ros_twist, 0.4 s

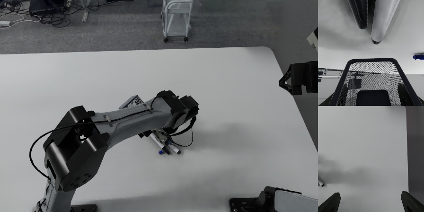R 272 -348 305, 48 2 -88, 2 -100 -1, 92. L 305 70 75, 48 49 -72, -71 70 0, 75. Camera -2 16 698, 49 -2 -87, -4 -100 0

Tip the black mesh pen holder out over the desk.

right_twist: {linear: {x: 0.000, y: 0.000, z: 0.000}, angular: {x: 0.00, y: 0.00, z: 0.00}}
right_gripper: {position: 0.092}
left_twist: {linear: {x: 0.013, y: 0.013, z: -0.002}, angular: {x: -0.03, y: 0.01, z: 0.01}}
left_gripper: {position: 0.064}
